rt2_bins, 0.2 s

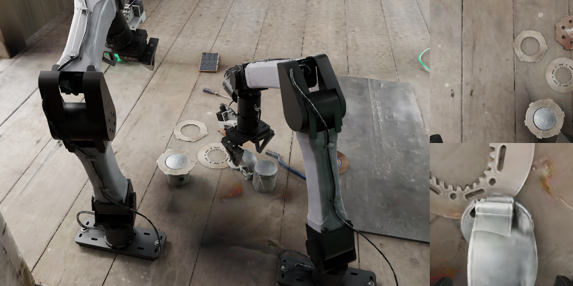R 308 -9 40, -2 -3 -100, 78 -63 0, 81. L 279 272 299, 46 0 -89, 0 -100 -1, 92. Camera -506 -101 787, 74 16 -66, 22 -98 0

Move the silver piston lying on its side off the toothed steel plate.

0 129 129 123 128 128 128 33 128 128 128 128 128 128 0
